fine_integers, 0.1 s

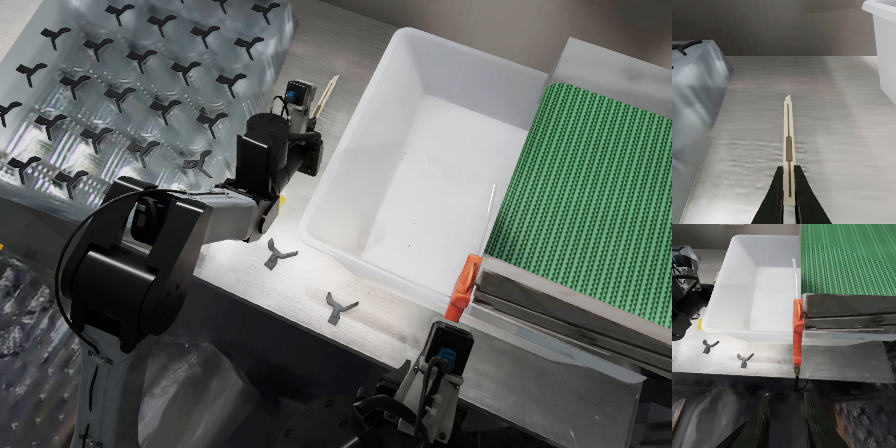R 243 -48 250, 75 1 -66, 1 -100 0, 29. L 602 236 23, 92 0 -39, 0 -100 0, 10. Camera 151 0 781, 36 15 -92, 38 -93 0
24282,-4762,25014,-28577,-180,-13024,2894,60198,23577,2273,-26198,-60,-17326,1012

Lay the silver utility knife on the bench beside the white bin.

24132,-5434,24832,-28700,-136,-13101,3020,60708,23478,1836,-26221,-19,-17427,382
